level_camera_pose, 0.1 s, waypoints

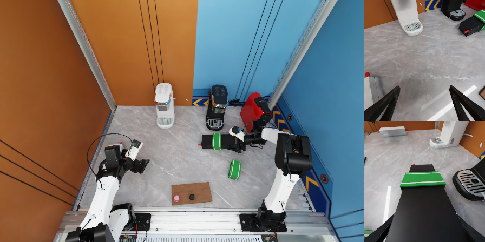R 276 813 522, -81 54 22, 25 -2 97, 83. L -217 761 396, 36 65 67, 87 2 -49, 94. Camera 877, 0 76 64, 100 0 0
R569703380419554522525498597083 L446690349536565567587502451094

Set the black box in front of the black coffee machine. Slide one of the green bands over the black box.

R571709381420556522527500596039 L437691347528564572593502462095
